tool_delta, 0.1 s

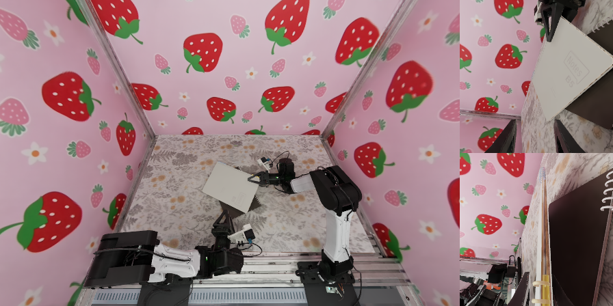R 103 730 427, -99 16 4, 16 94 29, 19. L -13 679 230, 14 15 98, 28 94 -18, 40. Camera 799, 0 77 64, 100 0 0

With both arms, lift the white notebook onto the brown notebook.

R499498503498501492519 L501501500499501500499
